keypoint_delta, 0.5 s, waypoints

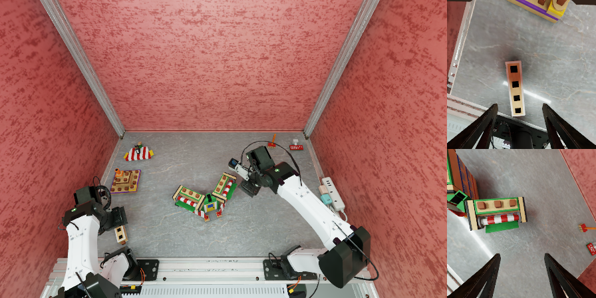R 103 699 407, -26 87 42, 53 -24 81, 69. L -419 799 269, -9 97 23, 90 -2 43, 70. Camera 893, 1 77 63, 100 -1 0

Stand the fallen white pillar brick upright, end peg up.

R500500500498501496502499504 L500516497488501499499497497
